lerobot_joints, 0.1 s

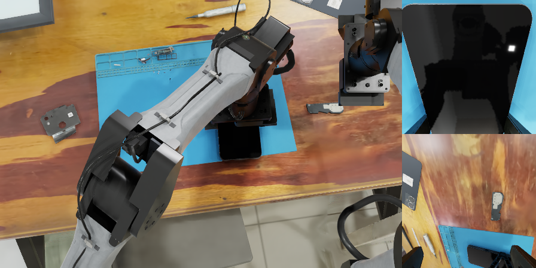R joints -10 92 73 -51 -1 89, 359 -288 133, 34 -4 -94, -93 13 -34, 92. L joints -45 140 119 -68 1 -40, 335 -105 14, -1 -2 -100, -8 -100 2, 76. Camera 15 -6 838, 35 -3 -94, -14 -99 -2
{"right_j1.pos": -9.5, "right_j2.pos": 92.5, "right_j3.pos": 73.2, "right_j4.pos": -51.0, "right_j5.pos": -0.8, "right_j6.pos": 88.9, "right_grip.pos": 99, "left_j1.pos": -44.7, "left_j2.pos": 140.3, "left_j3.pos": 118.6, "left_j4.pos": -68.0, "left_j5.pos": 1.0, "left_j6.pos": -39.9, "left_grip.pos": 83}

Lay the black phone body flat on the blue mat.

{"right_j1.pos": -9.1, "right_j2.pos": 80.1, "right_j3.pos": 60.7, "right_j4.pos": -40.2, "right_j5.pos": -10.1, "right_j6.pos": 89.1, "right_grip.pos": 100, "left_j1.pos": -39.1, "left_j2.pos": 115.2, "left_j3.pos": 94.0, "left_j4.pos": -52.0, "left_j5.pos": 13.9, "left_j6.pos": -47.4, "left_grip.pos": 71}
